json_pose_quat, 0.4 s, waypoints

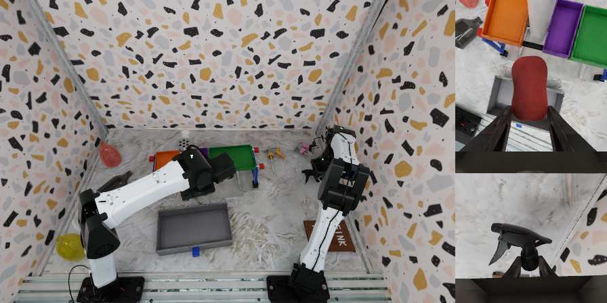R 406 -470 73, -2 -1 -100, 24 -97 0, 29. L 261 40 217, 41 21 -89, 36 -93 -5, 50. Camera -128 -58 873, 64 -2 -77, -1 -100 1
{"right": {"position": [0.406, -0.470, 0.073], "rotation": [0.001, 0.993, 0.120, -0.011], "gripper": 0.029}, "left": {"position": [0.261, 0.040, 0.217], "rotation": [0.069, -0.956, -0.172, -0.227], "gripper": 0.050}}

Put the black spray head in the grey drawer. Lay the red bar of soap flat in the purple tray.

{"right": {"position": [0.406, -0.471, 0.073], "gripper": 0.000}, "left": {"position": [0.342, 0.024, 0.209], "rotation": [0.062, -0.966, -0.067, -0.243], "gripper": 0.034}}
